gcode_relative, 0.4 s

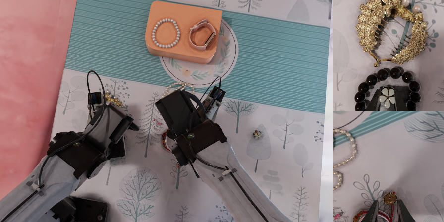R 246 -52 22, 22 -6 -97, -34 -94 -3, 28. L 186 154 15, 19 7 -98, 31 -95 -1, 20. Camera 173 3 751, 14 3 -99, 18 -98 0

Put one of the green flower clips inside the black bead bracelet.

T1 G91 G1 X0.2 Y-0.3 Z-0.8 A-0.3 B0.4 C0.0 S29.0
T2 G91 G1 X0.5 Y0.0 Z0.0 A0.0 B0.0 C0.0 S12.8
